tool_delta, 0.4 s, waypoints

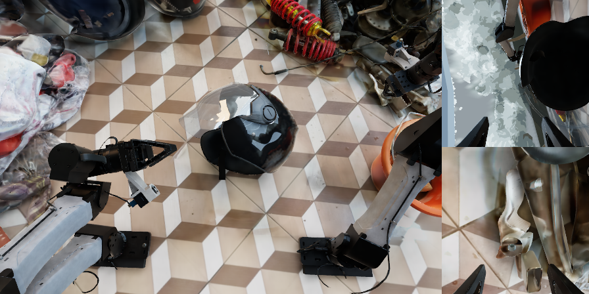R 546 652 414, 8 98 16, 92 -13 36, 68. L -124 496 164, 98 -4 19, -2 95 33, 60. Camera 731, -1 95 32, 100 2 0

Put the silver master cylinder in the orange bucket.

R502496544501498501501 L500500500500500500501
